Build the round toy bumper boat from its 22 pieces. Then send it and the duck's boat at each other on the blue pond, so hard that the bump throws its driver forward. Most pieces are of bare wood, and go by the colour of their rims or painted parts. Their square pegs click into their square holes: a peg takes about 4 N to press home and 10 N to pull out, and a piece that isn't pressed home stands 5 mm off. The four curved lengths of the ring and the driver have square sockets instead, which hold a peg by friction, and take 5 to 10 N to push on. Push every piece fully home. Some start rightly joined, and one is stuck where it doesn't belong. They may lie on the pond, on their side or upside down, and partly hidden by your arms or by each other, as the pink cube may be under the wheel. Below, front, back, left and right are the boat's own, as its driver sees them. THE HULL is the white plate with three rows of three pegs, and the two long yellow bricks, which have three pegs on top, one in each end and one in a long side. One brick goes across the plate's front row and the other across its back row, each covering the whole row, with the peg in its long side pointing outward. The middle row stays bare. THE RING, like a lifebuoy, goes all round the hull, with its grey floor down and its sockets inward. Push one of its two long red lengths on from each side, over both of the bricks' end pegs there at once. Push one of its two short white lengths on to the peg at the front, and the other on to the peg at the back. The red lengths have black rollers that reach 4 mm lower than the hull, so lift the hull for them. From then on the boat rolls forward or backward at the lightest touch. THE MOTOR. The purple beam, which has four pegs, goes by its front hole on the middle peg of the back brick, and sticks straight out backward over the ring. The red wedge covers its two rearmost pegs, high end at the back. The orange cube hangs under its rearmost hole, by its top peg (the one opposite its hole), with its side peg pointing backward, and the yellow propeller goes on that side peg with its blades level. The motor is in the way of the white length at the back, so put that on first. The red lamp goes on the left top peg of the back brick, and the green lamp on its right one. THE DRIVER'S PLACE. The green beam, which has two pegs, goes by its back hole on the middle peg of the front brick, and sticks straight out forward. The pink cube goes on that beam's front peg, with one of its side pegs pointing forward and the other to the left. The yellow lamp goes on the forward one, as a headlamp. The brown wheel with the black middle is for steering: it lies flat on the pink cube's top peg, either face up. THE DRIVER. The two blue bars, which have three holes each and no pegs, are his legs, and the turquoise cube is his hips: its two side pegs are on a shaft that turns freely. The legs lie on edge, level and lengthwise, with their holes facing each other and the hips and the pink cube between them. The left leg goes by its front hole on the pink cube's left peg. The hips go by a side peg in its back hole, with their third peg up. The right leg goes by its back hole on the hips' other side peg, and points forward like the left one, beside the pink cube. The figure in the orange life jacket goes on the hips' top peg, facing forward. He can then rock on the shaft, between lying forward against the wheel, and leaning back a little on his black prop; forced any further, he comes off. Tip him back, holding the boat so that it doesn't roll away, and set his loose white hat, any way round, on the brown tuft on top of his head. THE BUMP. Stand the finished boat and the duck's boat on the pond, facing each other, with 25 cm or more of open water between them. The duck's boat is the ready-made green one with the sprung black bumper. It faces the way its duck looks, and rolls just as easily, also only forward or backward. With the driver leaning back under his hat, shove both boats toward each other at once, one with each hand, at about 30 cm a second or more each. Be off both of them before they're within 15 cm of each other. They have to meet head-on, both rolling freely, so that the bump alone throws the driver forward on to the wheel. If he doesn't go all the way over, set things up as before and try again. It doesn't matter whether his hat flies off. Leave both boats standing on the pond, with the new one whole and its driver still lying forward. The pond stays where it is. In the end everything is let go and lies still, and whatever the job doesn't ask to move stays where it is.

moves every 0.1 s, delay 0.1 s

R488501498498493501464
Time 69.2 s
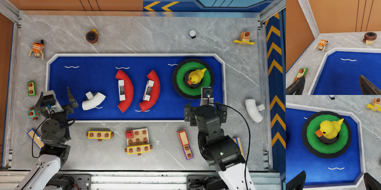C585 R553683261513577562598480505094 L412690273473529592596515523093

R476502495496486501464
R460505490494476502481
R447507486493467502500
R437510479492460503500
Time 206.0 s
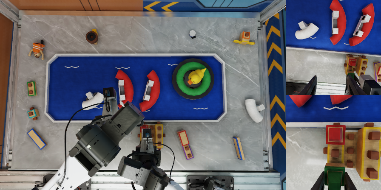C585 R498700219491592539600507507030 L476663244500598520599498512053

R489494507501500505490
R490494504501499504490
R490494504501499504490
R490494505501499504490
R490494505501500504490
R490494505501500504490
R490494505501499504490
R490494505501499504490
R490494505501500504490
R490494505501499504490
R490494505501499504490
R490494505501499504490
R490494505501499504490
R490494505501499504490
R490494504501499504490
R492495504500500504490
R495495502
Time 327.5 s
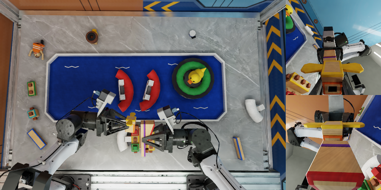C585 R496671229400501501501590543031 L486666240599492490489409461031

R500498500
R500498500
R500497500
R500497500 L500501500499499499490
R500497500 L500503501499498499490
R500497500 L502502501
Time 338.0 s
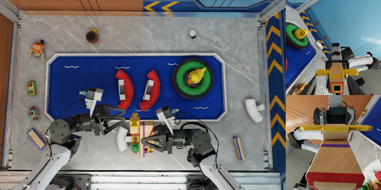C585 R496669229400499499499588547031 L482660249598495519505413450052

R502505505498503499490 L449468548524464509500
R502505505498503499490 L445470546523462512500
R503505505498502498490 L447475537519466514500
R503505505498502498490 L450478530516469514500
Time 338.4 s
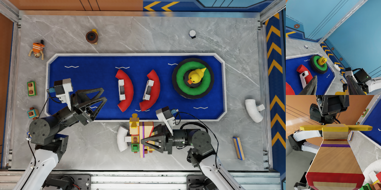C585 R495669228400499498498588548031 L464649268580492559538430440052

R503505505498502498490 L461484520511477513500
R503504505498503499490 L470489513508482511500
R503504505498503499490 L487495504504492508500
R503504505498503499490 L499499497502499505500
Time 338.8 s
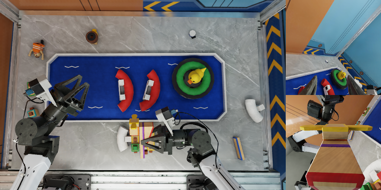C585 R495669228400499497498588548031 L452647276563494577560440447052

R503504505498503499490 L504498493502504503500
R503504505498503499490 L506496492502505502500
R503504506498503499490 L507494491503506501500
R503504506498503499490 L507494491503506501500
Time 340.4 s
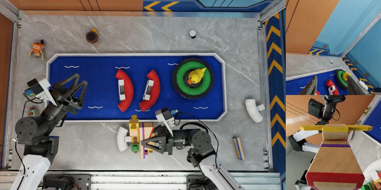C585 R495668227400499496497588548031 L451648277562496578562441448052

R502504504498503499490 L506494491502506500500
R502504504498503499490 L506494492502505500500
R502503504498503499490 L506494491502505500500
R502503505499503499490 L506494492502505500500
R502503505499503499490 L506494491502506500500
R502502505499503499490 L506494491502506500500
R502503505499503499490 L506494491502506500500
R502503505499503499490 L506494492502505500500
R502503505499503499490 L506494492502505500500
R502503505499503499490 L514487492503505502500
R502503505499503499490 L522481492504504503500
R501502504 L536473489504505505500
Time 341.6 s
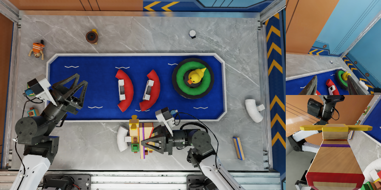C585 R495669227400499497497588548031 L453647277562497578562442448052

R501502503 L545468487504506507500
R501502502 L554469480502507508500
R501501502 L558473474500508509500
L561483466496510510500
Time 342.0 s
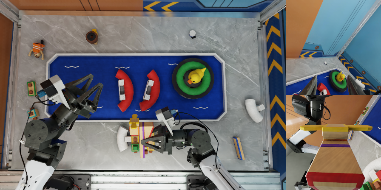C585 R495669228400499498498588547031 L468637273567496574561447441052

L560489461494510510500
L557497456491510511500
L555503453490510512500
L552512450487510513500
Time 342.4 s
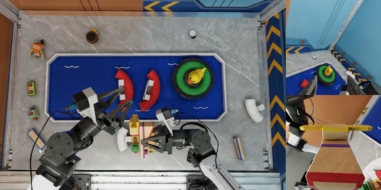C585 R495670228400500498499588547031 L492631258577507564558450436052

L550520448485510514500
L545526445484509515500
L541531443484509516500
L535538441483508518500
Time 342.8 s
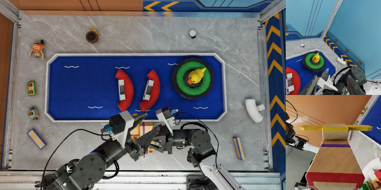C585 R496670228400500499499588547031 L507633242582521554556451434052

L530541439484507519500
L523544437484505520500
L518546437485503521500
L509550439487501523500
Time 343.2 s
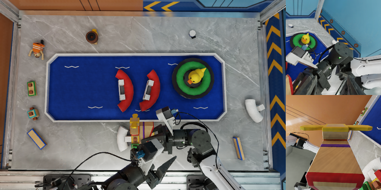C585 R496670228400500499499588547031 L519645218580544541559453434052

L503553441488498524500
R496491502501499500490 L493559445490495526500
R492481504503499500490 L486562449492491526500
R484471511505500498490 L473569460496486528500
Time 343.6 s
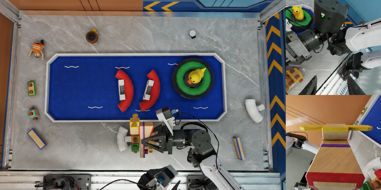C585 R495669228400500499500588547031 L521660197567565536569464437052

R477465517506501497490 L464574469499481529500
R468475522506503491490 L455573487503474527500
R463489524503505486490 L448572501506470524500
R461502522504506480490 L445562517508468520500
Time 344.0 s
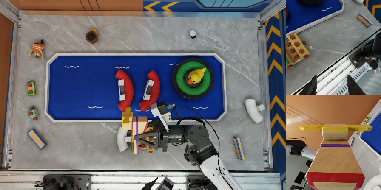C585 R489657234400502500502583555031 L515678189545577544583481447052

R461511521505507476490 L446551526509468515500
R463524515508505470490 L455535525508474510500
R466532510510504467490 L462526521507479507500
R472540501514499462490 L474515513504487505500
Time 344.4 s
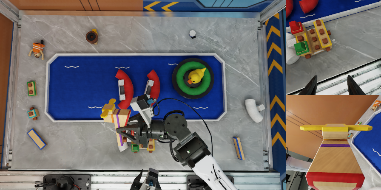C585 R476654240402520507520575563031 L504692194522578559595495470052

R477545495516496459490 L484508505501492503500
R486549487519490455490 L487506501500496504500
R493552481520486452490 L487507501500497505500
R504554475521480450490 L487507501500498505500
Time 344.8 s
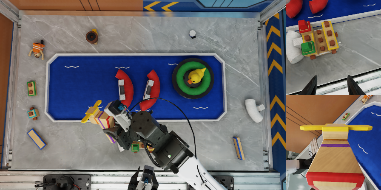C585 R465663237418556509540547579031 L502693196519576562597494477052

R512554472521476448490 L487507501500498506500
R522554471520472448490 L487507500500499506500
R528552470519469449490 L487507500500499506500
R533553472515467451490 L487507500500499506500
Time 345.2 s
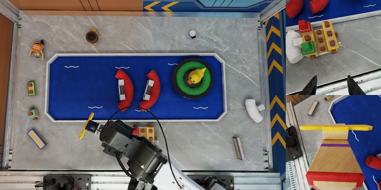C585 R465673230444582507533514593031 L502693196519576562597494477052

R535552474513467452490 L487507501500498506500
R531554481508472460490 L487507501500498506500
R527555485505478468490 L488507501500499505500
R521545491502487479490 L489506501500499505500
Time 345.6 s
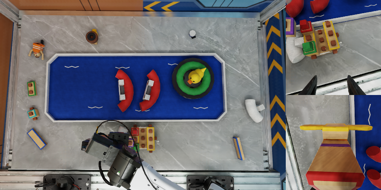C585 R473689222482598508500492600031 L501693196518576562597495478052

R515538494500492486490 L490507501500499505500
R509524496499497492490 L490506500500499505500
R504513497498499496490 L490506500500499505500
R502509497498501497490 L490506500500499505500
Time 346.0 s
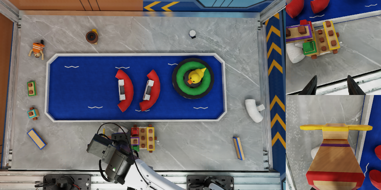C585 R476695222489599508494491599031 L501693196518576562597495478052

R503509495497501496490 L490506501500499505500
R503509494497500496490 L490506501500499505500
R503509494497500496490 L491506501500499504500
R503509495497500496490 L492506500500500504500
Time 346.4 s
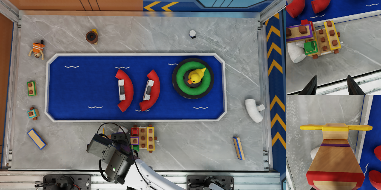C585 R476695222489599509494491599031 L501693196517576562597496478052

R503509495497500496490 L493506500500500504500
R503509495498500496490 L493506500500500504500
R503509494498500496490 L493505500500500504500
R503509494497501496490 L493505500500500504500
R503509495497501496490 L493506500500500504500
R503509495497501496490 L493505500500500503500
R503509494497501496490 L493506501500499504500
R503509494497501496490 L493505501500499504500
R503509494497501496490 L493505500500500503500
R503509495497501496490 L494504500500500503500
R503509495497501496490 L494504500
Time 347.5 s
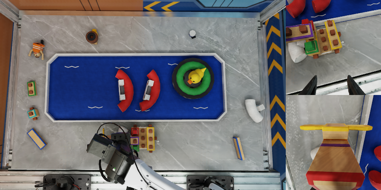C585 R476695222489599509494491599031 L500694196517576562598496478052

R504509495498501496490 L494504501
R504508495498501496490 L494504500
R504508496498501496490 L494504500
R504508496498501496490 L494504500
R504508496497501496490 L494504500
R504508495497501496490 L494504500
R504508495497501496490 L494504500
R503508495498501496490 L494504501
R504508496498501496490 L494504501
R504507496498501496490 L494503500
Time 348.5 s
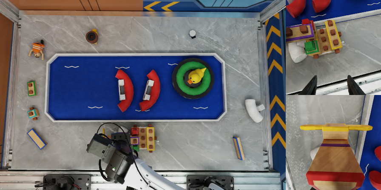C585 R476696222489599508494491599031 L500694196516576562598497478052

R504508496497501496490 L495503500
R504508496497501496490 L495503500
R506510496496501496490 L495503500
R507512497496502496490 L495503500
R508512497496502496490 L495503500
R505513496496502497490 L495503501
R502513497497501498490 L495503501
R501512498497501499490 L495503500
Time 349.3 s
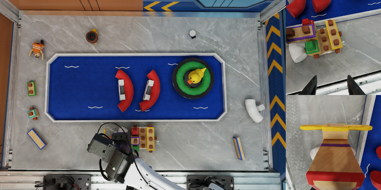C585 R477697222490599508494491599031 L500694196516576562598497478052

R501512497497501498490 L496502500
R502513497497501498490 L496502500
R502513496497501498490 L497502500
R503516496496501497490 L497501500
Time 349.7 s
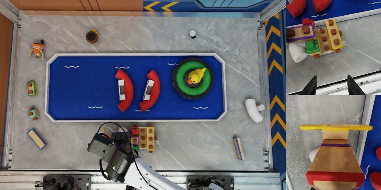C585 R476697223489599508494491599031 L500695196516576562598497478052

R503518495495501497490 L497501500
R503516495495501497490 L497501500
R501513497496501498490 L497502500
R499510499498501498490 L497501500
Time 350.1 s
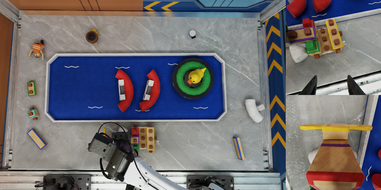C585 R476699222489599508494491599031 L499695196516576563598498478052

R498507501499500499490 L497501500
R497506502 L497501500
R495506504500500500490 L498501500
R493505507 L498501500
R491505508501500501490 L498501500
R489505509 L498501500
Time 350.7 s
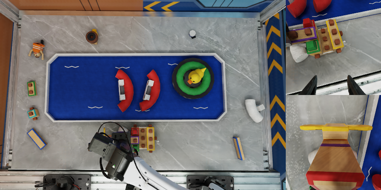C585 R476699223490599508494492599031 L499695196515576563598498478052

R489505509502500503490 L498501500
R488505510502500503490 L498501500
R489505506501500503490 L498501500
R490505503
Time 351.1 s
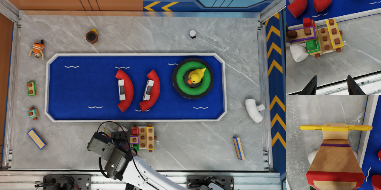C585 R476699223490599508494492599031 L499695196515577563598498478052

R490505504
R490505504
R490505504
R490505504
R490505504
R490504504
R491504504
R491504504
R492507503499500501490
R494510502498500499490
R495512502497500497490
R497514501496500497490
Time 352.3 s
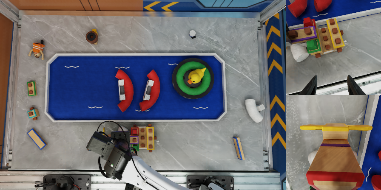C585 R476699223491599507494492600031 L499695196515577563598499478052

R499516500495500496490
R500516500495500496490
R499519500494500496490
R499521500494500496490
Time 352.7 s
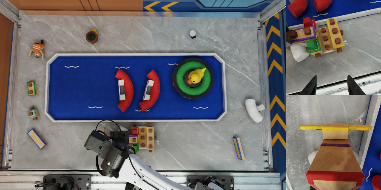C585 R476700223494600505494495600031 L499695196515577563598499478052

R498523500493500496490
R498525501493500496490
R497528501493500496490
R497529500493500496490
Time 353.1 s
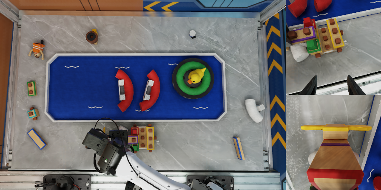C585 R475701223497600502494498600031 L499695196515577563598499478052

R497530500493499497490
R498529500494500498490
R498530500494500498490
R498531499494500498490
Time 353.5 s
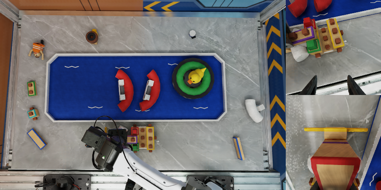C585 R475703223498600500494500600031 L499695196515577563598499478052

R497532499495500498490
R497534498494500498490
R497533499495500498490
R500500500500500500490
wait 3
R500500501498500502490
R500498503496500505490
R500497502495500507490
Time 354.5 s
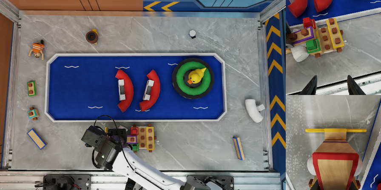C585 R474704223498600498494502600031 L499695196515577563598499478052

R500497502494500508490
R499497502494499509490
R500497501493499509490
R502498500494499506490
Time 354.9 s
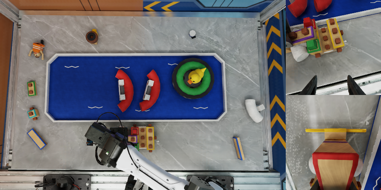C585 R474703223492599493495506600031 L499695196515577563598499478052

R505500498495499503490
R508502497497499500490
R508502497
R510503495497500498490
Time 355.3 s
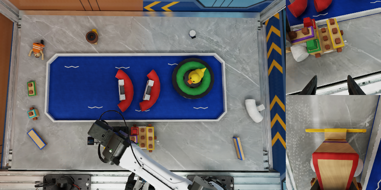C585 R474702223488599490494509599031 L499695196515577563598499478052

R513504494496500497490
R515504493495500496490
R517505491495500495490
R518506490494500495490
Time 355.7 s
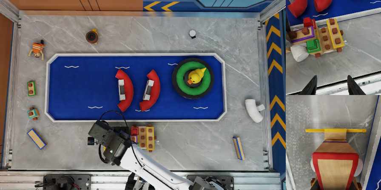C585 R474702223487599491494509599031 L499695196515577563598499478052

R519506490494501494490
R517507490495500494490
R516508490495500494490
R516508490495500494490
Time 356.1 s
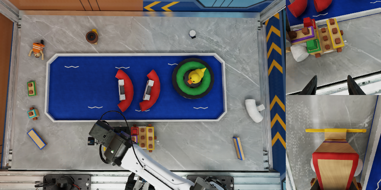C585 R474702223486599491494508599031 L499695196515577563598499478052

R516508491495500493490
R516508491495500493490
R516508491495500493490
R516508491495500493490
R516508491495500493490
R516508491495500493490
R516508491495500493490
R512500493496500495490
R509492496498500497490
R505487498500500500490
R502482501503500503490
R503481500506500506490
R505480499510500509490
R505479499512500511490
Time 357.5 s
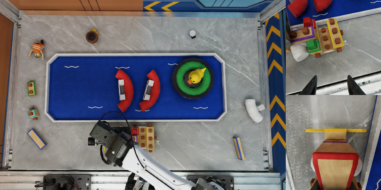C585 R475701223482598494494505600031 L499695196515577562598499478052

R505479499512500511490
R502480500510500510490
R501481499508500509490
R499483500506500506490
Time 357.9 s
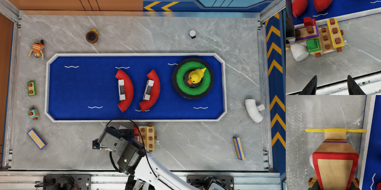C585 R477700223475597502494496600031 L499695196515577562598499478052

R499484499504500504490
R499484499503500503490
R499485499503500503490
R500485499503500503490
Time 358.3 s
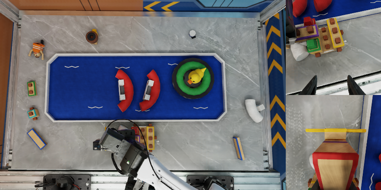C585 R477700223473596504494494600031 L499695196515577562598499478052

R500485498503500503490
R500484498502500503490
R500484498502500503490
R500484498502500502490
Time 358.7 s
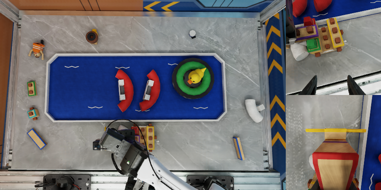C585 R476699224473596505494494600031 L499695196515577562598499478052

R501484498502500502490
R500484498502500502490
R500484498502500502490
R501484498502500502490
R501484498502500502490
R501484498502500502490
R501484498502500502490
R500484498502500502490
R501485498
R501489498
R501493497
R501495497
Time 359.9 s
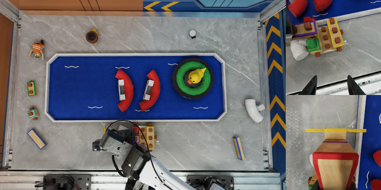C585 R476697224471596507494491599031 L499695196515577562598499478052

R501495497
R501495497
R501495496
R500495497
R500495497
R500496497
R500496498
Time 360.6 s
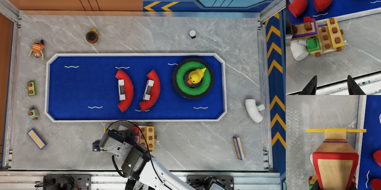C585 R477697224471596507494491599031 L499695196515577562598499478052

R499498496
R498501495499499501490
R497503494
R497504494499499502490
R498506495
R500508495
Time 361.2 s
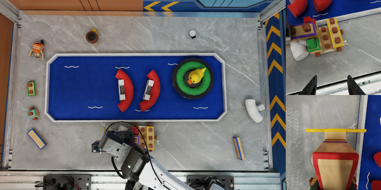C585 R476697223471595507493491599031 L499695196515577562598499478052

R500508496
R500508496498500500490
R500509496
R500510496
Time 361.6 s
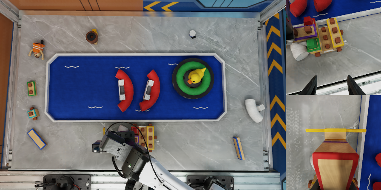C585 R476698223470595507493490599031 L499695196515577562598499478052

R502513495497500499490
R503515494496500498490
R503515493496500497490
R501512496497500498490
